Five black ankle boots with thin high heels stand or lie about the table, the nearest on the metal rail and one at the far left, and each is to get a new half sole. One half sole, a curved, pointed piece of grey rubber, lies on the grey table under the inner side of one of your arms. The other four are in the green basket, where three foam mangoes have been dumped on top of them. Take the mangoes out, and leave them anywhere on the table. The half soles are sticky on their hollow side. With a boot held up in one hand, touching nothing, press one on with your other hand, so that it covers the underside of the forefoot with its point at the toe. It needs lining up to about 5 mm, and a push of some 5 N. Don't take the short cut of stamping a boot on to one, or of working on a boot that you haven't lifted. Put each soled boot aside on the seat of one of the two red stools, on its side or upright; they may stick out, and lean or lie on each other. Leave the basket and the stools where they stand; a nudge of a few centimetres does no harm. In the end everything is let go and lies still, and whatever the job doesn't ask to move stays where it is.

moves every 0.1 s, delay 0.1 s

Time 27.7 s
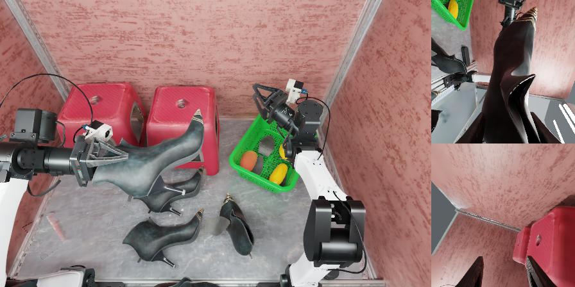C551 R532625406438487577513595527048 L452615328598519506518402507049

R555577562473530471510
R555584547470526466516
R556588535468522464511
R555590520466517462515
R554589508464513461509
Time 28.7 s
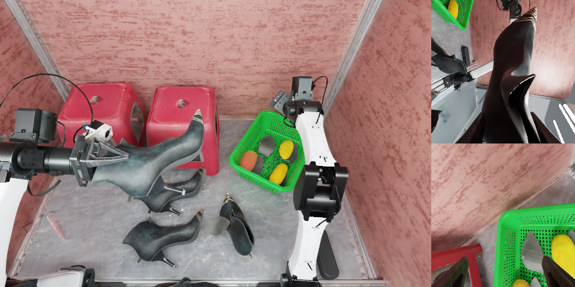C551 R566667427501568574580544459080 L452615328598519506518402507049

R541568468463493469500
R531563479473495479500
R522560489482497487500
R513551491488499494500
R508547491490500498500
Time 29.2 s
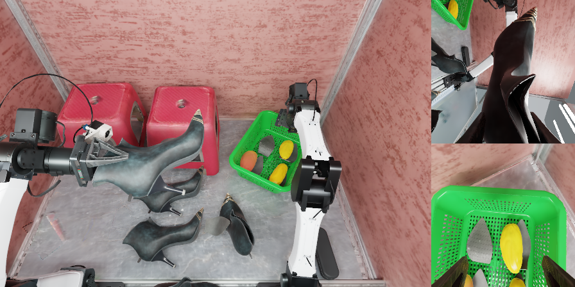C551 R577685419520585550590504457080 L452615328598519506518402507049

R506536495493501499500
R506525498496501500500
R506520501
R505521500
R505521500497502501500
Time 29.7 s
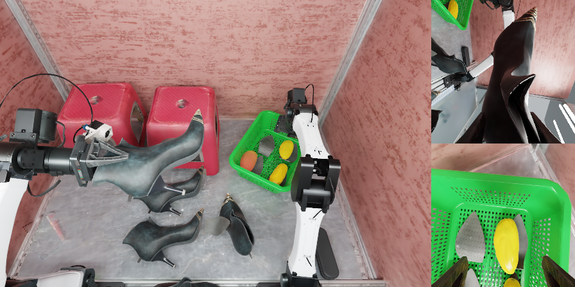C551 R577690417521586546591500458080 L452615328598519506518402507049

R505521499497502501500
R504519499497502501500
R502514499
R500507500
hold
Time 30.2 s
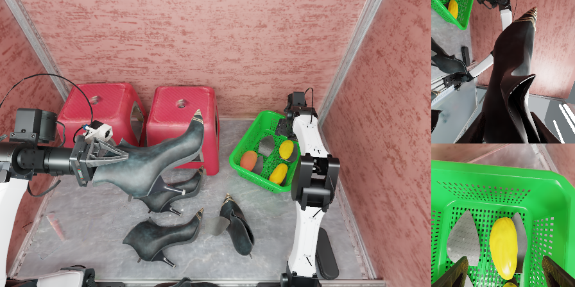C551 R578695417521588543590499457080 L452615328598519506518402507049

hold
hold
hold
hold
R499503492495498500500
